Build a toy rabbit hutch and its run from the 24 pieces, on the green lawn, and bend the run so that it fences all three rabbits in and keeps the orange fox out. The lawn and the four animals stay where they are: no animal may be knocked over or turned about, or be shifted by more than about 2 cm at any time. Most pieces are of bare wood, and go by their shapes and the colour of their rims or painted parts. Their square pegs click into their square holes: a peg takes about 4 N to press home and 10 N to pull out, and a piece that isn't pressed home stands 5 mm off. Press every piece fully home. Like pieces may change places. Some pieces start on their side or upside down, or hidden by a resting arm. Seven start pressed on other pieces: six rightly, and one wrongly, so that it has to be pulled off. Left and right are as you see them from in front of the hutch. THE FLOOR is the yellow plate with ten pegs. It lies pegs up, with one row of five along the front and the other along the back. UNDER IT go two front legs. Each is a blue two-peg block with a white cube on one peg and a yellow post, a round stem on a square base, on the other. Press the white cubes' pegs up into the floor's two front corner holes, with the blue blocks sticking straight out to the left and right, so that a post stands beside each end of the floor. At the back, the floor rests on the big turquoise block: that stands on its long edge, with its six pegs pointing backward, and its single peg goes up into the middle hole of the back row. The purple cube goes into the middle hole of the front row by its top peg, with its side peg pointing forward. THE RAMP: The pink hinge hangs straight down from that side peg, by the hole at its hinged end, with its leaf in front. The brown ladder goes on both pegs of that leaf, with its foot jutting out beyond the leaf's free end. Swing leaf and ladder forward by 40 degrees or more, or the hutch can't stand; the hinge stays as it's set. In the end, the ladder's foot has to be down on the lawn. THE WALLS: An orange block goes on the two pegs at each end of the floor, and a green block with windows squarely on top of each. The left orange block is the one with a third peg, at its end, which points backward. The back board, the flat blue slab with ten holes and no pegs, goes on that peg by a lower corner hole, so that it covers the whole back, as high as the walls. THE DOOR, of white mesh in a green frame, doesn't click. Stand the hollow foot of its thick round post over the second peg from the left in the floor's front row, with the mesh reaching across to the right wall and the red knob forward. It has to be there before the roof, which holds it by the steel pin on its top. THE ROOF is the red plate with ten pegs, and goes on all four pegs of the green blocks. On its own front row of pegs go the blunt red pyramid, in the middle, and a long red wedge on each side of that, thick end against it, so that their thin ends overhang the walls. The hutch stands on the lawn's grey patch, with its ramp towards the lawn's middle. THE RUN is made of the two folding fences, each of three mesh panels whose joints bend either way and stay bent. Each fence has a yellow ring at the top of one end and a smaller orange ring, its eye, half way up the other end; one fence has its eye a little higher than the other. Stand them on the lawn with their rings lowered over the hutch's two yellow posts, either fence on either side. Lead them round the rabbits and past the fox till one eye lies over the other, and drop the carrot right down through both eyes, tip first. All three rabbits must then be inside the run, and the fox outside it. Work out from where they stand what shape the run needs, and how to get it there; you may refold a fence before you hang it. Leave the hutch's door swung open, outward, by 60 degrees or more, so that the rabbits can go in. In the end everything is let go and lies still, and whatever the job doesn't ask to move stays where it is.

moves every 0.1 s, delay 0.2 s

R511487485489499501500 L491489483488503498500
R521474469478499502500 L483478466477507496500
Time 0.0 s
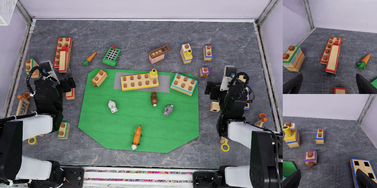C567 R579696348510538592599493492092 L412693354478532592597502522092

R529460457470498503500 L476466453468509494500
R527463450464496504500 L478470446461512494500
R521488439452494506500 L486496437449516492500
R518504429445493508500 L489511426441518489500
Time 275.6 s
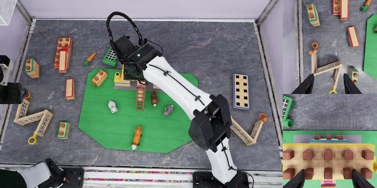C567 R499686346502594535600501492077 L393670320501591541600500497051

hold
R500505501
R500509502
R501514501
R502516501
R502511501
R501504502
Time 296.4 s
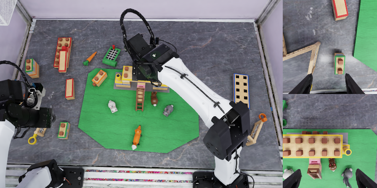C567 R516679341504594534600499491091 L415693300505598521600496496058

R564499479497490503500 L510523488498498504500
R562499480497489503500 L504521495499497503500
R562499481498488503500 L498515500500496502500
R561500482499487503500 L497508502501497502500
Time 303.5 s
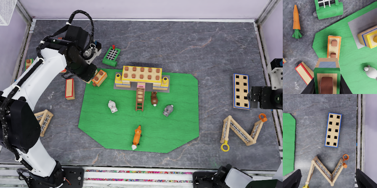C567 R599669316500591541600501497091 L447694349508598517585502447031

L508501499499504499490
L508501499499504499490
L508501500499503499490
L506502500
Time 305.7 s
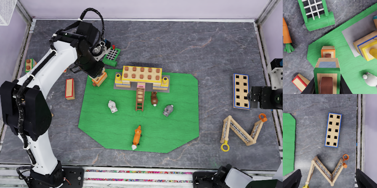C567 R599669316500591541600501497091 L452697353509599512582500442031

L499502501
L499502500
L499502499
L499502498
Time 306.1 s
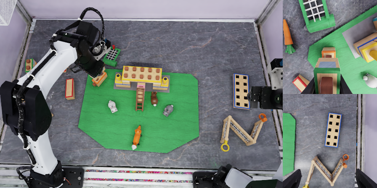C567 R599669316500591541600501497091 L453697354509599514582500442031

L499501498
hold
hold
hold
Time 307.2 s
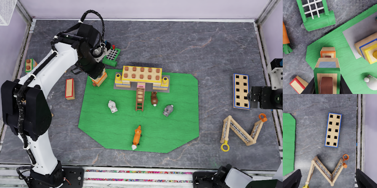C567 R599669316500591541600501497091 L452699353509599513582500443031

L500508502
L499506502
L500503502
L500503501
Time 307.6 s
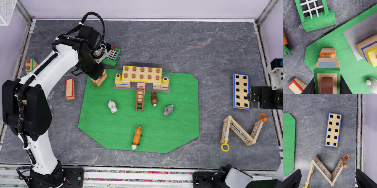C567 R599669316500591541600501497091 L452701353509599513582500443031

L499503501
L499504501
L499503501
L499503500
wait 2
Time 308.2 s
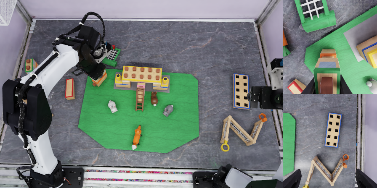C567 R599669316500591541600501497091 L453702354509599513582500443031

hold
L499499500
L499497500499499501490
L499498500
hold
L500497502
L500495502
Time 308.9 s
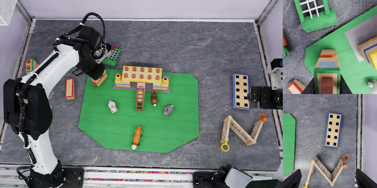C567 R599669316500591541600501497091 L452703354508599513582500443031

L500495502
L501495502
L501495502
L500495502
L500497501
hold
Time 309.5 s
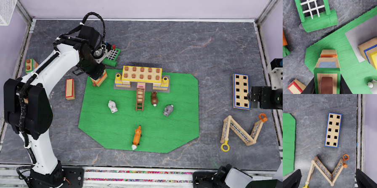C567 R599669316500591541600501497091 L452702354508599513582501443031

hold
hold
hold
hold
L500499499
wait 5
L500502499
L500505499
L499510497
L498514494498500501490
L497520490495500502490
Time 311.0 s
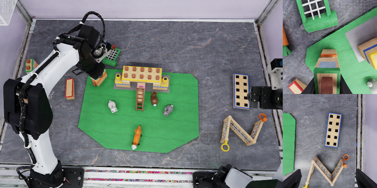C567 R599669316500591541600501497091 L452702354508599513583501444031

L495523486492500502490
L494531481489500503490
L492538476486500504490
L493537477487500504490
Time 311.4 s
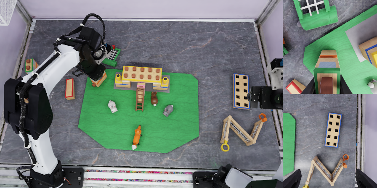C567 R599669316500591541600501497091 L452703353508599512583500444031

L493535478487500504490
L492533477487500504490
L493533477487500504490
L495525483491500503490
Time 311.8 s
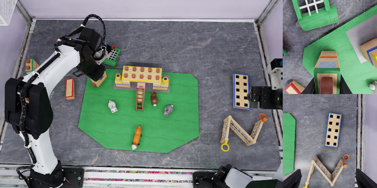C567 R599669316500591541600501497091 L452704353508599512583500444031

L497517490495500501490
L499509496498500500490
L501502502502500499490
L501502502
L500503501
L500503500
L500503500
L500503500
L500503500
L500502500
L500502500
L500502501
L500502501
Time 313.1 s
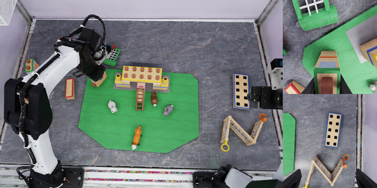C567 R599669316500591541600501497091 L452704353508599513583501444031

L500502501
L500502501
L500502501
R481495506499507512495 L499491495497500501490
R461489512499513525495 L498480490495500501490
R438479520496519539489 L503461495499501501490
R425472526493523548492 L509443503505503499490
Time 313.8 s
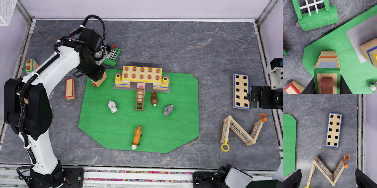C567 R597669316498591541600504495088 L452704353508599512583500444031

R419470527487523551487 L522429502512508499490
R418470525481522551491 L533421495517513500490
R420470524474520548487 L549415494527519500490
R422470524470518545492 L559411501536522498490
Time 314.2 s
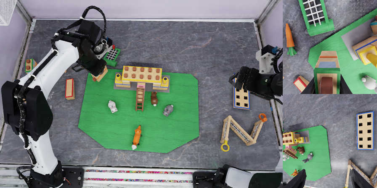C567 R573661328465585540585547476071 L457691354509598518580504440031

R427472522468515539489 L568413506544523496490
R432476520467512534492 L572420510547523494490
R444480518471508527491 L576426507549522492490
R454484517476505521495 L579425507551522489490
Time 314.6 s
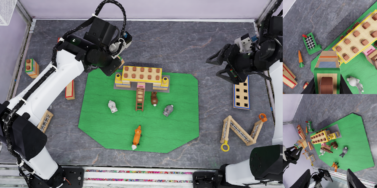C567 R551653338438574527558566453056 L479670351522586546563523426031

R472490509483504514500 L580423502552521485490
R485493502489503509500 L582417499554520481490
R493496497492502505500 L574429496548517480490
R496497498495501504500 L566442492541514482490
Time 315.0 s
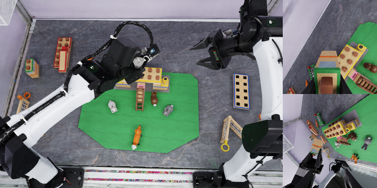C567 R540649344428567519546566440052 L504662346545561566546547425031

R489504501497500503500 L549469492530510488490
R482511503497500503500 L538494494520507494490
R484512503 L523499499513504497490
R490508503 L512492503509501498490
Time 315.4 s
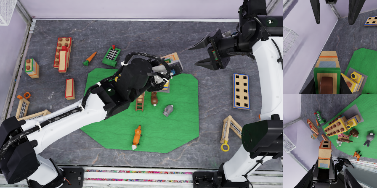C567 R539649344427566517544565438052 L521659341560538570541561432031

R497500504 L505477505508500495490
R499499503 L504469505508499494490
L504472504507500494490
L503474503507500495490
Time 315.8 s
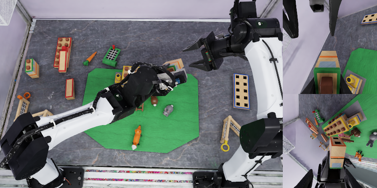C567 R536652344427566516543564436052 L524665340561537570538564433031

L503476503506500495490
L502479502504500496490
L502483501503500497490
L501486500502500498490
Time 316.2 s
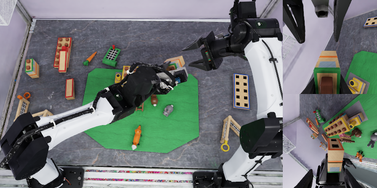C567 R535652344426565516543564437052 L525662341562532571540566436031

L500490500
L500494499
L500496499
L500497499
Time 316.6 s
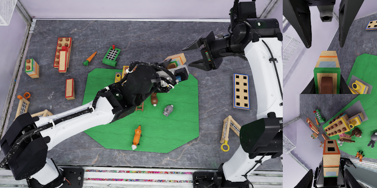C567 R535652344426565516543564437052 L525659342562530572541566437031

hold
hold
L500502499
L500503499
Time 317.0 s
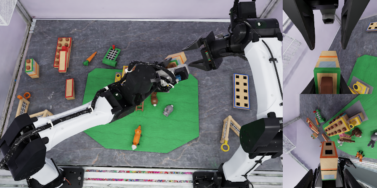C567 R535652344426565516543564437052 L525657342563529572541566437031

L499503499
L499503500
L499503500
L499502500
L499502500
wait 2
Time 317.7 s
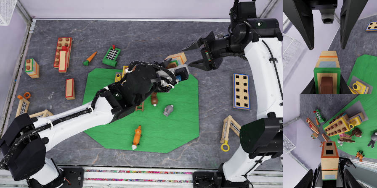C567 R535652344426565516543564437052 L525658341563530572541566437031

hold
R496504505502500501500
R491508510504500502500
R486512513505500503500
R480513515505501504500
R474516511503501503500
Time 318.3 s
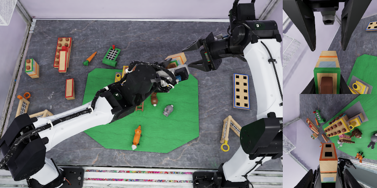C567 R535654345426565517543565437052 L525658341563530572541566437031

R471518508501501502500
R475515506500501501500
R481513506500501500500
R491507507
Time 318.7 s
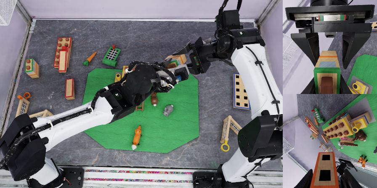C567 R526662346424563514542565437052 L525658341563530572541566437031

R496504507
R499502507
R499502506
R500502505
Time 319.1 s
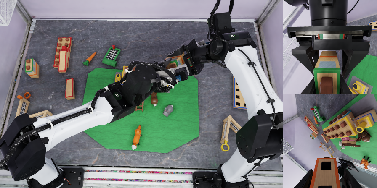C567 R524663346423562515541566437052 L525658341563530572541566437031

R500503505
R500503504
R500503503
R500502502
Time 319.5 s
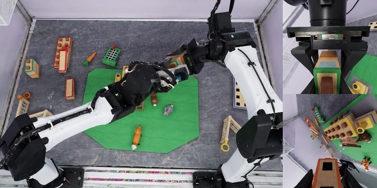C567 R524663347424563516541566437052 L525658341563530572541566437031

R500502502
R500502501
hold
R500501501499500501460
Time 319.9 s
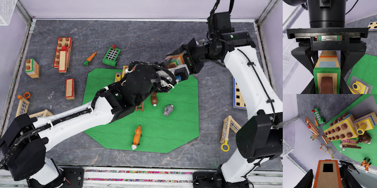C567 R524663347424563517541566437052 L525658341563530572541566437031

R500501501499500501460
R500501501499500501467
R500501500499500500469
R500501500499500500469
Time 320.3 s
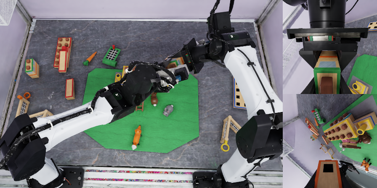C567 R524663347424563517541566437031 L525658341563530572541566437031

R500501500499500500469
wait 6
L501500500500500500505
hold
hold
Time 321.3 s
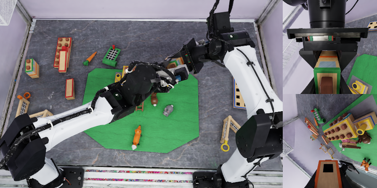C567 R524664347424563516542565437031 L525658341562530572541566437031

hold
hold
L500499500501500500520
L500500500500500500520
L500500500500500500513
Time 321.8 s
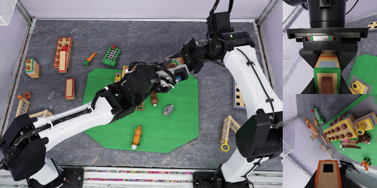C567 R524664347424564516541565436031 L525658341562530572541566437038

R500498501
R500498501
R500498501
R499498501 L493497491
R499498501 L486493482
R500498501 L480491474
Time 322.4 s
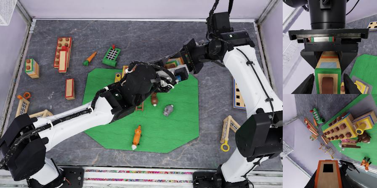C567 R524664347424564515541564436031 L525658341562530572541566437051

L479490471
R517508503516489491490 L466508477493495506500
R534517505531479481490 L452528484486489512500
R556528507542465469490 L431543485478482516500
